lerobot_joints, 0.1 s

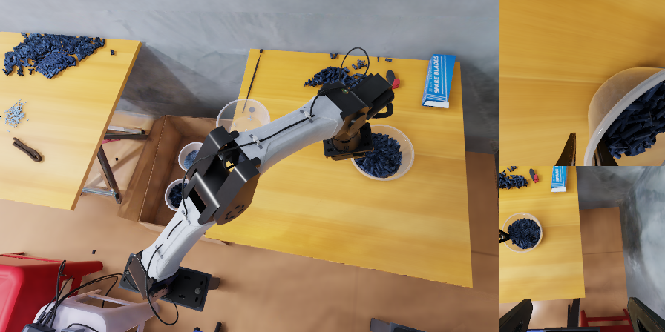R joints -13 77 99 -85 -6 -11, 269 -347 811, 47 0 -88, -2 -100 -1, 92. L joints -41 142 124 -59 9 -56, 386 -68 533, 7 -26 -96, 23 -94 27, 18. Camera 65 20 1221, 33 20 -92, 24 -96 -12
{"right_j1.pos": -13.4, "right_j2.pos": 76.6, "right_j3.pos": 98.6, "right_j4.pos": -85.0, "right_j5.pos": -6.2, "right_j6.pos": -11.0, "right_grip.pos": 100, "left_j1.pos": -41.1, "left_j2.pos": 141.9, "left_j3.pos": 124.3, "left_j4.pos": -59.5, "left_j5.pos": 8.5, "left_j6.pos": -55.7, "left_grip.pos": 19}

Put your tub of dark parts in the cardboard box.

{"right_j1.pos": -13.4, "right_j2.pos": 76.6, "right_j3.pos": 98.6, "right_j4.pos": -85.0, "right_j5.pos": -6.2, "right_j6.pos": -11.0, "right_grip.pos": 100, "left_j1.pos": -41.1, "left_j2.pos": 142.3, "left_j3.pos": 124.8, "left_j4.pos": -60.1, "left_j5.pos": 8.4, "left_j6.pos": -56.2, "left_grip.pos": 14}
